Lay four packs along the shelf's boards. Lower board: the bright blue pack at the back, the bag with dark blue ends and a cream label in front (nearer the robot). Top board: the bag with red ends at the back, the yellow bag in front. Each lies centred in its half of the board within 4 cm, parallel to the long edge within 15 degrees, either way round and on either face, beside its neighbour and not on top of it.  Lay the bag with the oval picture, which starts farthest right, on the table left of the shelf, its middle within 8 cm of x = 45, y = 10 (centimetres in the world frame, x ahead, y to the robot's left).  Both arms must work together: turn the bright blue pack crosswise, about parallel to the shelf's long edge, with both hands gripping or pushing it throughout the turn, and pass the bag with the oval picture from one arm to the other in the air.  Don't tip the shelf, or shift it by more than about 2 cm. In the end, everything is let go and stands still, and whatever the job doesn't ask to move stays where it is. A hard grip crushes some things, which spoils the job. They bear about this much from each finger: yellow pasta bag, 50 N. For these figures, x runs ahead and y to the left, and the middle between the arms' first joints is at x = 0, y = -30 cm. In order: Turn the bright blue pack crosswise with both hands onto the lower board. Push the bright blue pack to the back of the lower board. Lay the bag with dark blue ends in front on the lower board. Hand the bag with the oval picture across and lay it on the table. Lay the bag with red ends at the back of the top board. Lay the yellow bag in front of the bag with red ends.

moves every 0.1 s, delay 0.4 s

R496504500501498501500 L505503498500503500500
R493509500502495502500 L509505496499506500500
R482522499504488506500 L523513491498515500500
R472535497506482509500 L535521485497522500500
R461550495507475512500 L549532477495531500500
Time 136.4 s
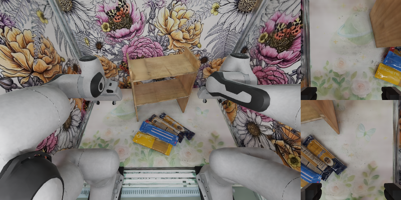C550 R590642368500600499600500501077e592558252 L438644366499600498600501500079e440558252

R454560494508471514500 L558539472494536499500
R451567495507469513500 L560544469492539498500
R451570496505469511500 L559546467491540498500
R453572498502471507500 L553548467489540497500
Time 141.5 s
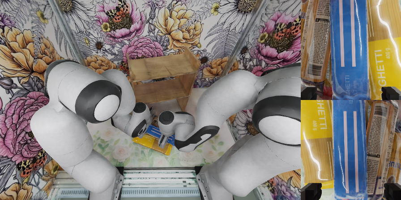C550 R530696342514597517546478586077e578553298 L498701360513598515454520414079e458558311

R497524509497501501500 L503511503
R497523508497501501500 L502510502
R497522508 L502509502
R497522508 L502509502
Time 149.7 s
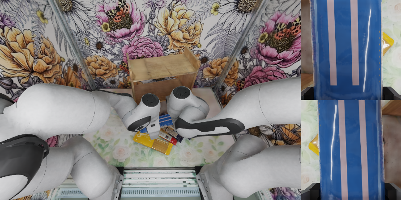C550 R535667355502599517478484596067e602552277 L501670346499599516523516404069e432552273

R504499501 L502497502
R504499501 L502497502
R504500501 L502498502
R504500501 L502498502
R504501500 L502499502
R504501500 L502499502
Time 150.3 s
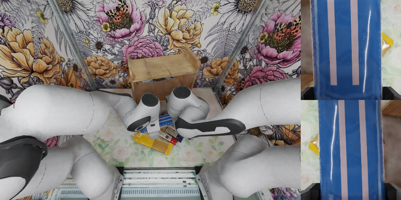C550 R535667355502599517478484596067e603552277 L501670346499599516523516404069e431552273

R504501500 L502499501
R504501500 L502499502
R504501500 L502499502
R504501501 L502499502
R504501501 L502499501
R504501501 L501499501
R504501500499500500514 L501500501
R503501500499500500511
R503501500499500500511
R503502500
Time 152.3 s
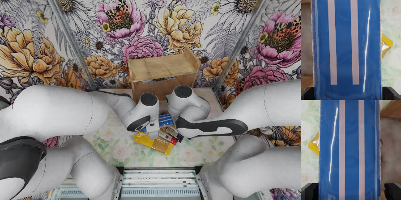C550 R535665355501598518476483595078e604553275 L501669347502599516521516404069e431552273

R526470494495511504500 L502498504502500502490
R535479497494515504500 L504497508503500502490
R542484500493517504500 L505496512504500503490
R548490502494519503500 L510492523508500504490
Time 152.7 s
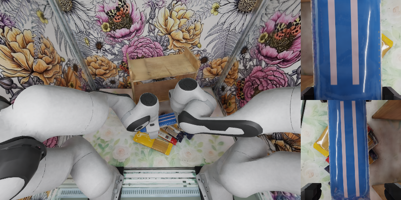C550 R538653354500599517480483596078e613556267 L501669347501599516522515404069e431552273

R550495501494519502500 L514489533511499506490
R551498501494520501500 L517488541513499507490
R537501498495515501500 L515493536510499506490
R537502499496515500500 L519494538510499506490
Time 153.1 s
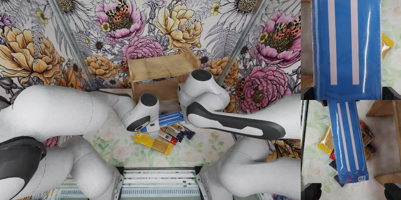C550 R547645355497599514492485599078e620561258 L501669347501598517523517404069e431552272

R540503500496516499500 L522494541511499507490
R547504502495518499500 L525491546514499508490
R539504502496516498500 L522494539511499507490
R541504502496516498500 L520496535511499506490
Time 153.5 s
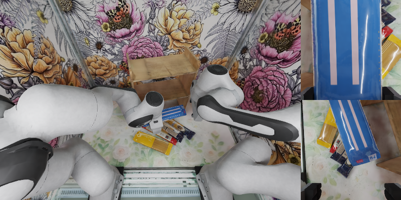C550 R560643357496599511508489599078e622565250 L504664355497596529524529407069e435552272

R543505502496516497500e496503492 L516497532512499506490
R549505503496518497500 L515497532514498506490
R540504502496516497500 L512498526511499505490
R541503502496518497500 L510500525510499505490
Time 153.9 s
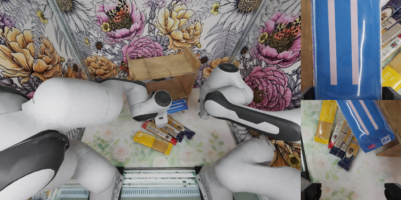C550 R570643358496599509520492598078e621567246 L508660363492591540524541412069e440552275

R543502503496519496500 L507502525510499505490
R549502505496521496500 L505503527511498505490
R540501504496518496500 L505504523508499503490
R541501505495518497500 L505505526505500502490
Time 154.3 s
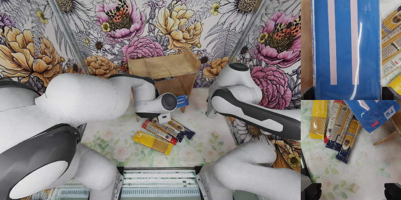C550 R583644359496600507532494595078e618568243 L511658370487584553524554420069e445552278

R539501505494517497500 L504505527
R539501506494517496500 L503505529
R535502506494516496500 L503505527
R531502506493515496500 L504506524
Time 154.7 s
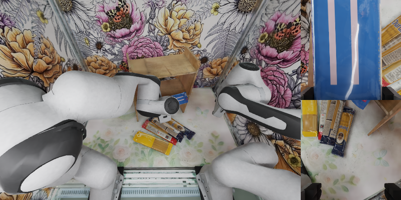C550 R593645360497600507543495590078e615568241 L510657373483578560523563426069e446552280

R527503506492513496500 L505506520
R525504506492512495500 L506506518
R523504507492511495500 L505506516
R522505506492511495500 L505506516
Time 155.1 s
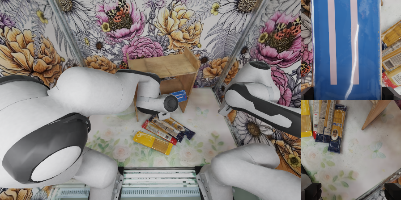C550 R602643361496600508554496584078e613569239 L509657378482576562523564427069e448552283

R520505506492510495500 L504506516
R520505506493510495500 L505506515
R519505505493510495500e499486522 L505506514
R518505505493509496500e500487521 L505506513
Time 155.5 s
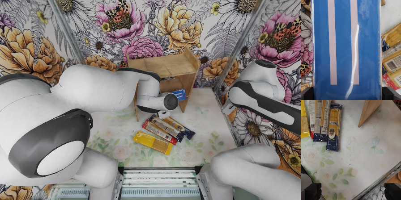C550 R606643361496600507558497582078e612568240 L509657380482576562524564427069e448552284

R516505504493508496500 L505506513
R513505504493507496500 L505506513
R510505505493507495500 L505506511
R509505505493506495500 L505506509
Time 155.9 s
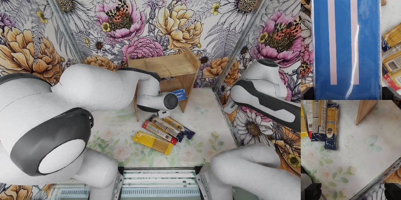C550 R610642362496600506561498579078e612567240 L509657381481576562524565427069e448552285

R509505505493506495500 L504505508
R509506505493506495500 L504504507
R509506505493506495500 L504504507
R509506504493506495500 L504504507
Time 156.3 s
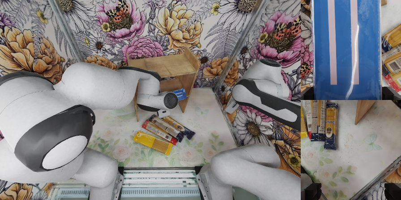C550 R611642361495600506562498578078e612567240 L509657382481576562523565427069e449552286

R509505504493506495500 L504504507
R509505505493506495500 L504504507
R509505505493506495500 L504504507
R509505505494506495500 L503504506
R508506505493506495500 L503503504
R508506504493506495500 L503502502
R508506504493506495500 L502501500
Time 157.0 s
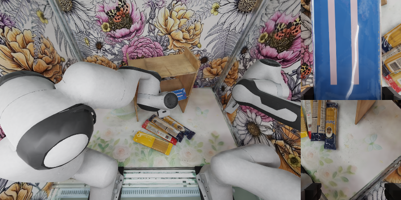C550 R611642361495600506562499578078e612567241 L509658383481576562522565427069e449552287

R508505505494506495500 L502500499
R508505505494506495500 L501499499
R508505505494506495500 L501499499
R508505505494506495500 L501499499
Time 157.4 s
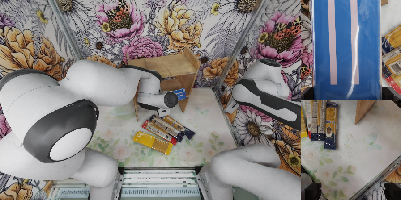C550 R611642362496600505562499578078e612567241 L510659384481577562522564427069e450552289

R508505505494506495500 L501499499
R507506504494505496500 L501499498
R504506504494504497500
R501505503496502498500
R499504502497502499500
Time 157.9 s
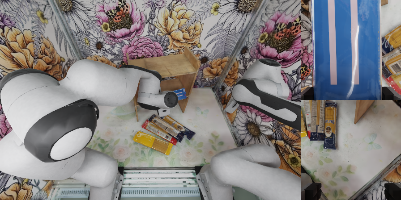C550 R612642362497600505563498577078e612567241 L510659384482577562522564427069e450552290

R499503500
R498503499
R498503499
R498503499
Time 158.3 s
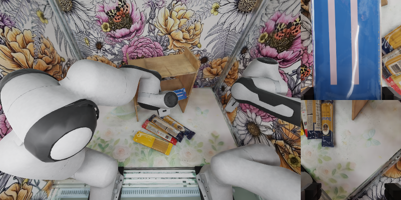C550 R614643363499600502566499576078e611565244 L510659384482577562522564427069e450552290

R498503499
R498503499
R498503499
R498503499
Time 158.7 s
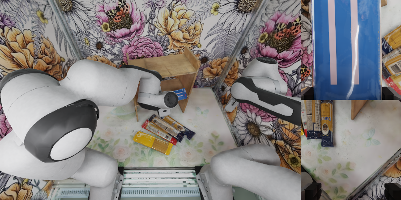C550 R614643363499600502566499575078e611564245 L511659384482577562522564427069e450552289

R499503500
R500502500
hold
hold
hold
